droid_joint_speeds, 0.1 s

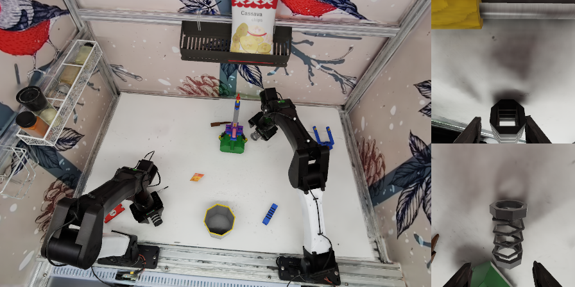R joints 17 144 134 -63 -7 59, 525 -133 58, 22 20 -95, -64 -71 -30, 59. L joints -9 78 35 -57 12 -46, 132 248 28, -23 -16 -96, 61 -79 -1, 42. Camera -92 14 935, 53 3 -85, 8 -100 1

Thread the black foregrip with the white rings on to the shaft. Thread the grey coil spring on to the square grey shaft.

[-0.01, 0.03, 0.02, 0.04, -0.04, 0.00, 0.33, -0.03, 0.06, -0.09, 0.16, 0.01, -0.03, 0.53]
